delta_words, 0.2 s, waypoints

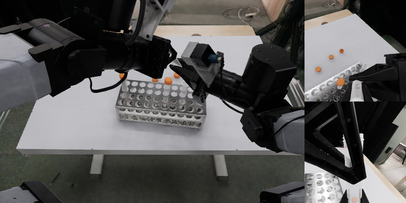R 54 343 351, -81 9 58, 51 -41 76, 14. L 34 302 339, 64 54 55, 73 -21 -65, 15. Camera 549, 0 81 59, 100 0 0

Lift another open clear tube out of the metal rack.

R close 7 L right 0 tipaway 0 close 15
